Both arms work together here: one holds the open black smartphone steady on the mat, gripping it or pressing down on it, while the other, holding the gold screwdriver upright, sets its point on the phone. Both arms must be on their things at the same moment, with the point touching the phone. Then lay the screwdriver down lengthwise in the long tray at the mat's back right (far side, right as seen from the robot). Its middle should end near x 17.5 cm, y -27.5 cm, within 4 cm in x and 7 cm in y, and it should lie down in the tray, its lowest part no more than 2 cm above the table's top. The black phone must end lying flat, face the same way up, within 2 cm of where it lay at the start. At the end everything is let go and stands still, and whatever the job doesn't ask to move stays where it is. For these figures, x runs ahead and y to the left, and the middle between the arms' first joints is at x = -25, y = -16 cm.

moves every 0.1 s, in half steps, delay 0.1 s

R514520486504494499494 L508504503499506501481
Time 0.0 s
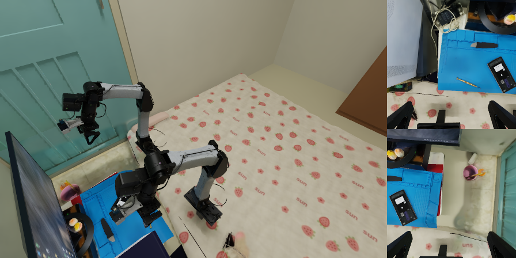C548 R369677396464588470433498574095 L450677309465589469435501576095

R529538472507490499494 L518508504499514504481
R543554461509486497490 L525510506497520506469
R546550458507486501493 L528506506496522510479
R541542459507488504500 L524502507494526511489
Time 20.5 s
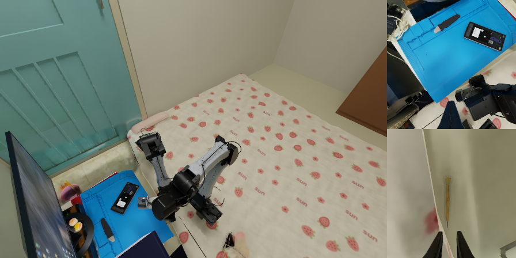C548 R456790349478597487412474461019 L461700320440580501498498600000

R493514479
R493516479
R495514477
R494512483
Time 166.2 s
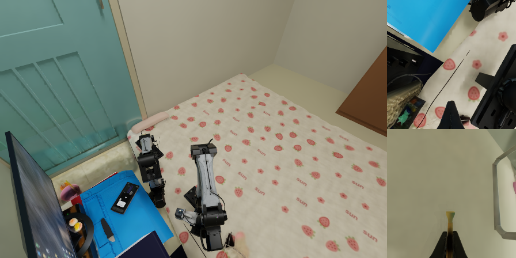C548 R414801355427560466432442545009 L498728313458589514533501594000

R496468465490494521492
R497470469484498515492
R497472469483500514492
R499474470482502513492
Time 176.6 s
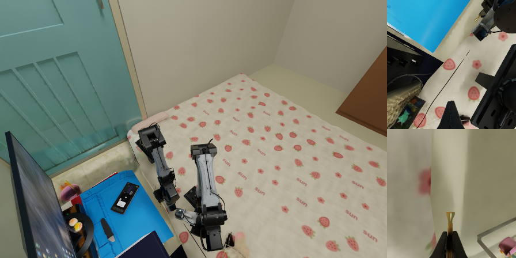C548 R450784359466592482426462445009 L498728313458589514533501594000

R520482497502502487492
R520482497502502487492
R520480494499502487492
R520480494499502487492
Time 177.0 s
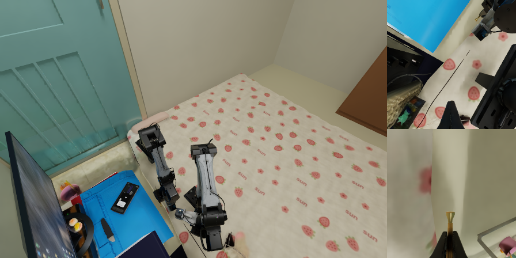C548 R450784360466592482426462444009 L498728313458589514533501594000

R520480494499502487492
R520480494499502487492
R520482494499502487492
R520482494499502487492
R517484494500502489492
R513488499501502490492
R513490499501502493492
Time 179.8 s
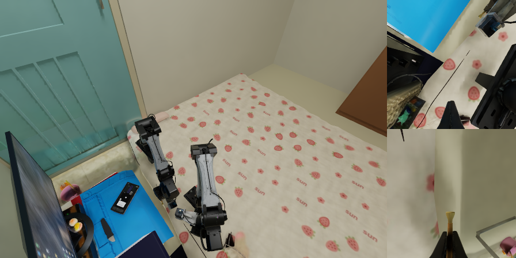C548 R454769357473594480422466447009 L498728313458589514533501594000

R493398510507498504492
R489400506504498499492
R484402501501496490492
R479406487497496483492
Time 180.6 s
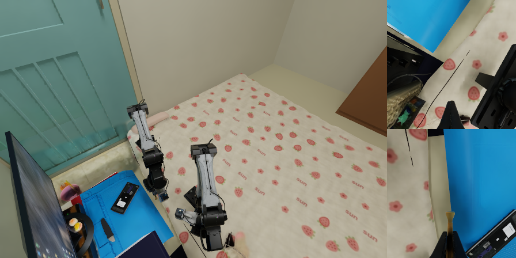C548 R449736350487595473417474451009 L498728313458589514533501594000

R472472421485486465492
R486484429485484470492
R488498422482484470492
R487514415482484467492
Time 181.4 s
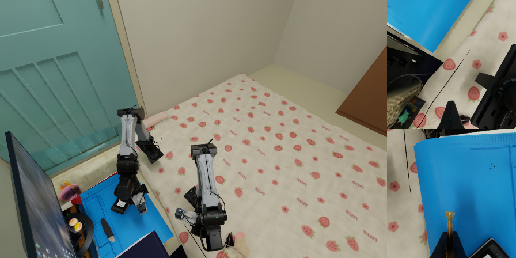C548 R438733331515591461413494451009 L498728313458589514533501594000

R492542432482488479492
R499540442486488486492
R502538448487490493492
R499532456489492494492
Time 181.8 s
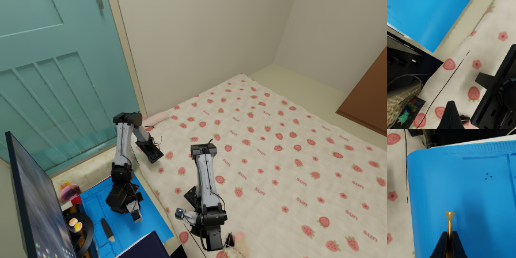C548 R435739324525587457414500450009 L498728313458589514533501594000

R497532463490494496492
R497530469492494497492
R499532473494494497492
R497532477494496497492
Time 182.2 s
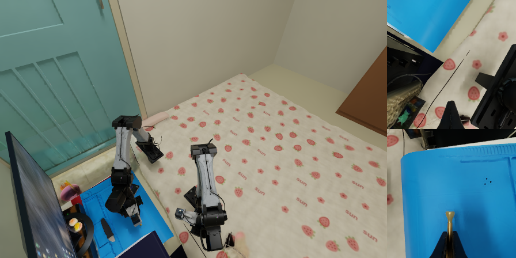C548 R435742321526586456414500449009 L498728313458589514533501594000

R499532479494496497492
R497532480494496497492
R499536484497496497492
R500534489
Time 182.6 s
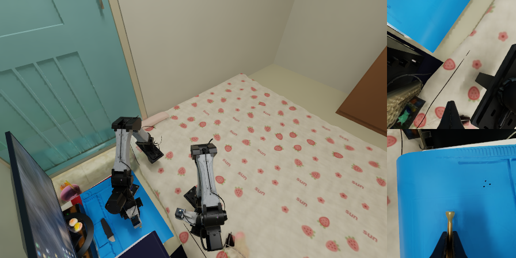C548 R435743320526585454414499449009 L498728313458589514533501594000

R500532492
R500526492
R500526492
R501526493
R501526493
R501526493
R500526494
R500526494
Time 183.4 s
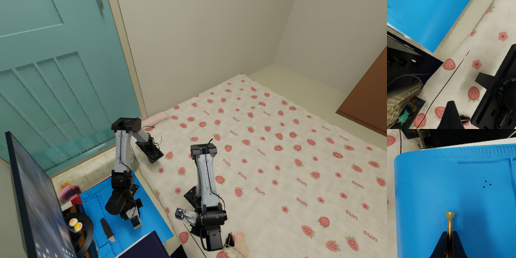C548 R435744319526585454414499449009 L498728313458589514533501594000

R500524497
R500518497
R500516497
R500518497
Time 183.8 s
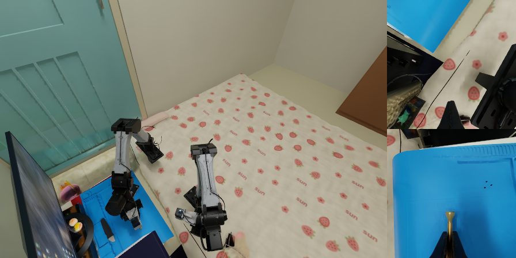C548 R435745319527585454414499448009 L498728313458589514533501594000

R500518497
R500518497
R500518497
R500516497
R500514500
R500508500
hold
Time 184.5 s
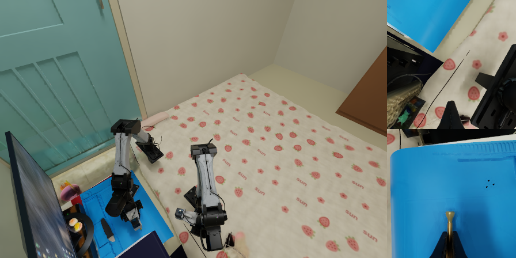C548 R435747318527585455415500448009 L498728313458589514533501594000

R501504501
R501504501
R501504501
R501506501
R501506501
R500510500
R500516500
R500518500
R501522501
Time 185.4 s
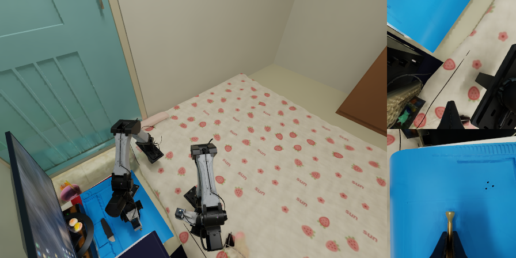C548 R435747318528584454415499448009 L498728313458589514533501594000

R501524501
R501524501
R500524503
R501524504
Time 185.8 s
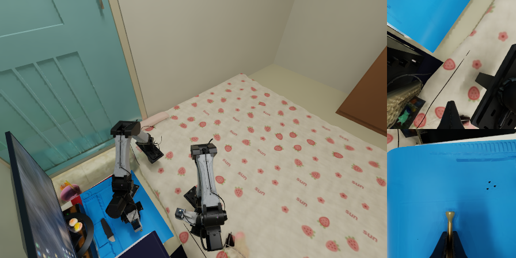C548 R435749317528584454415499448009 L498728313458589514533501594000

R501524504
R501528504
R501532507
R500500500500500500492
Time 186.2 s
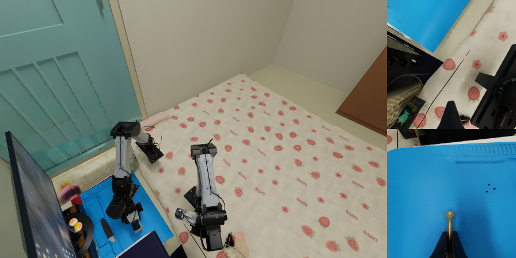C548 R435750316528583452415498448009 L498728313458589514533501594000

R500500500
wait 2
R500502500500500500516
R500502500500500500516
R500502500500500500513
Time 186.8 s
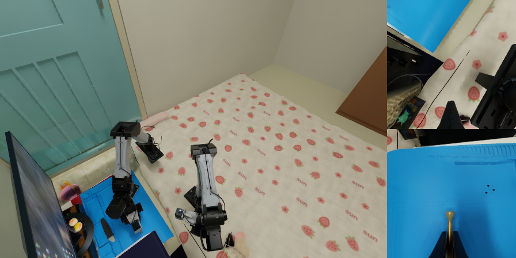C548 R435750316528583452415498447017 L498728313458589514533501594000

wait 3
R499494501501500501500 L492494500501498501500
R500486503 L482488501
R499478504514500509507 L466480503501492504500
R496470507527500516507 L455472502500488506500
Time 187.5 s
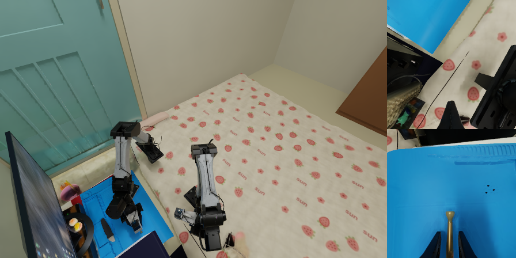C548 R435750316528584453415499447025 L496727314458589515534500594000

R493468510535500521507 L449466500500484508500
R491484525544500527500 L446464497500482508500
R493508547555500530506 L442466495503480509500
R488518556559502532500 L441468494501478510500
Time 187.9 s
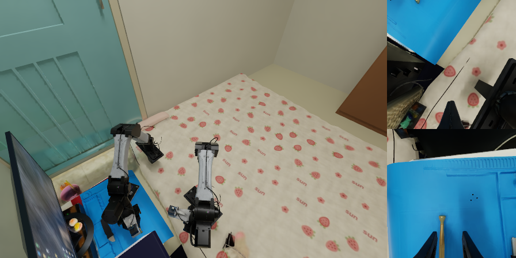C548 R433742312521589460415497448033 L489724315456589514532501595000

R484518558561502533505 L439472490501478510500
R483514559556502532500 L442474484499478510500
R484510555546502524500 L453478481499480510500
R487510555542502523500 L458478480496482510500
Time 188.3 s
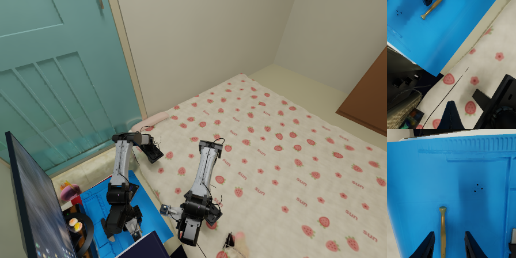C548 R432743314510598481415498447039 L482722317455588514527498596000

R488508548538502522500 L461478480496484510500
R490506538535502521500 L461478480494486508500
R493506538532502519500 L463480480493488510500
R493504538527502516500 L470482481493490510500
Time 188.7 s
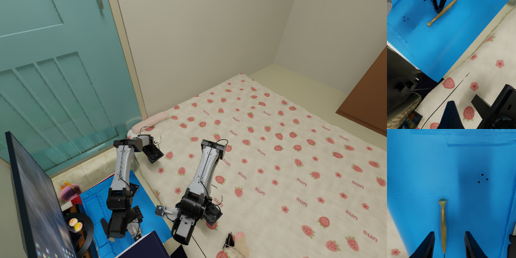C548 R431744316502600493416498446039 L477721317453587512521498598000

R493504538525502514500 L473482481493492510500
R493504532523502514500 L472484483494492508500
R496504527521500513500 L469484483494494508500
R496506527521500513500 L469484483493494510500
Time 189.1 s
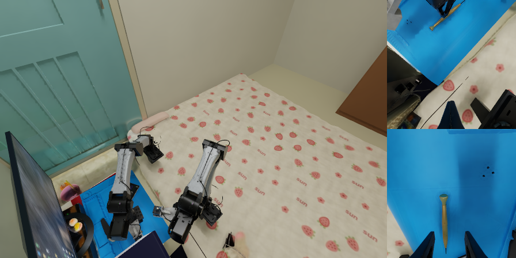C548 R431744318499600500415499447039 L475720317452587512519497598000

R496504527518500510500 L476484481493494510500
R496502527515500510500 L482484481493494507500
R496500527513500507500 L483484483493496507500
R497498523510500507500 L485484484493498507500
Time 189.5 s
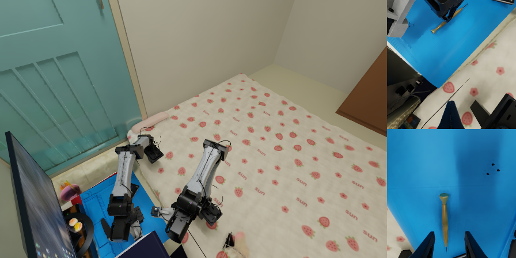C548 R430745319497600505415500447039 L473720317452587511517497599000

R497498520510500507500 L486486483491498508500
R498498518510500507500 L486486483491498508500
R498498518510500507500 L486486483491500508500
R498500518508500509500 L487486484493500507500
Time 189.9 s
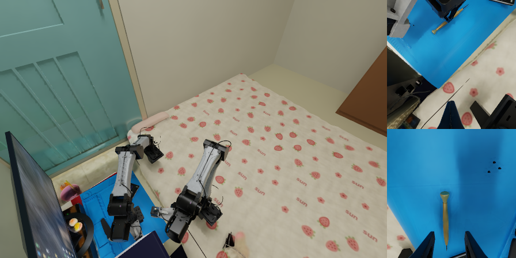C548 R430744319497600505415500447039 L473720316451587511516497599000

R497502520510500507500 L487486484493500507500
R497502520510500507500 L487486484493500507500
R498502518510500507500 L487486484493500507500
R498502518510500507500 L487486484493500507500
R498502518508500506500 L487486484493500507500
R498502518508500506500 L487488487493500507500
R498502518508500506500 L492492491496500504500
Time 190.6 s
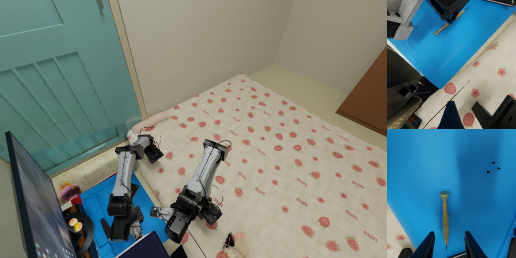C548 R430744319496600505416500447039 L472719315450586509516499599000

R498502518508500506500 L496496496
R498502518507500507500 L497496497
R497502520508500509500 L497496497
R498502518508500506500 L497498497
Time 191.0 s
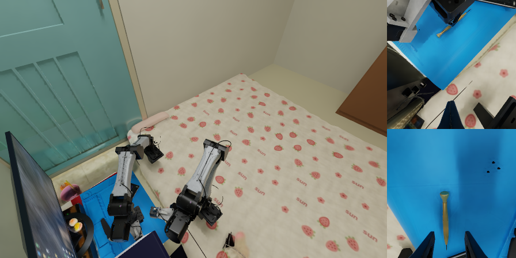C548 R430744319496600505416500447039 L472718315449586508516500599000

R497500517508500506500
R497500517507500504500
R498500516507500504500
R498502516507500504500
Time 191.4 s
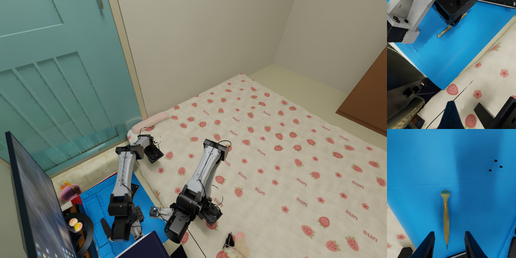C548 R430744320496600506416499446039 L472718315449586508516500599000

R498502516507500504500
R498500516507500504500
R498500516507500504500
R498500516507500504500
R500506517507502504505
R501510518507502504505
R501516518507502504500
R501518516
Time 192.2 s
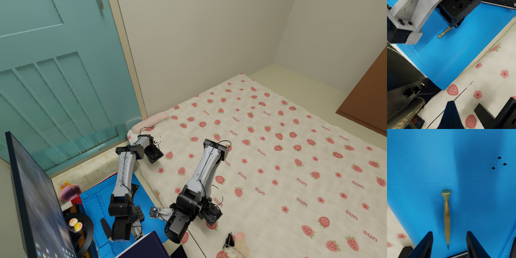C548 R430746321495600508415500447043 L472718314449586508516500599000

R501516510
R500514506
R501510501
R501508499
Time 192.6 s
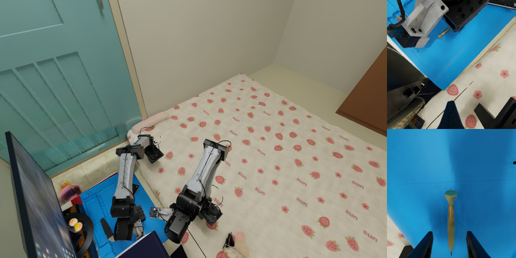C548 R431749323495599511415501447043 L472718314449586508516500599000

R500508500
R499510501
R499512501
R499512501
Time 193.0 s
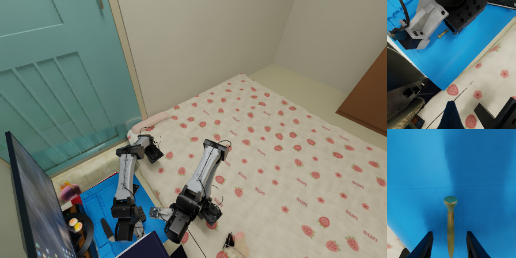C548 R431751322495599510415501447043 L472718314449586508516500599000

R500500500500500500500
hold
hold
hold
R500504500500500500460
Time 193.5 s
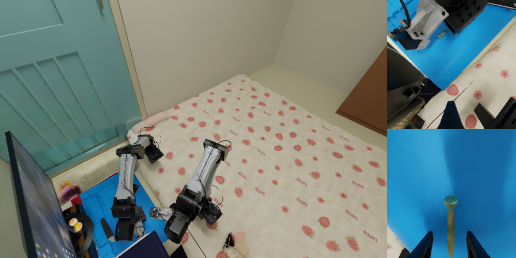C548 R431751322494599510415500447043 L472718314449586508516500599000

R500508500500500500460
R500508500500500500478
R501508501500500500492
R500508503501500501492
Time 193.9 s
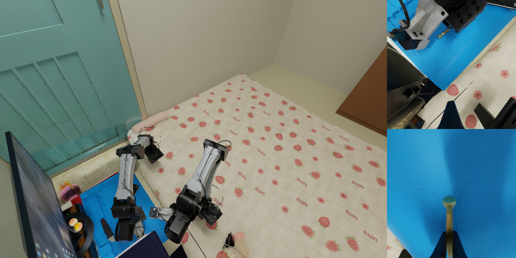C548 R431751322494599509415500447009 L472718314449586508516500599000

R500508503501500501492
R500508503
R500508503
R500508503
R500508503
R500508503
R500506503
R500506503
R500506503
R497486506499500499492
R497464508496500496492
R494440514486500489492
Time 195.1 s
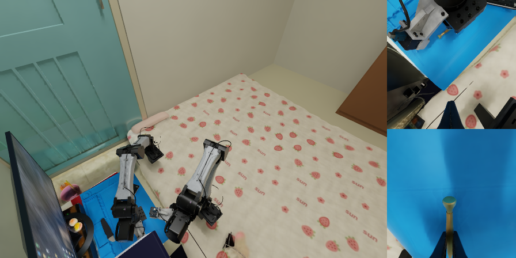C548 R431751322494599509415499447009 L472718314449586508516500599000

R496416518473500481492
R491390523459498473492
R486368511445498470492
R483364506435498468492
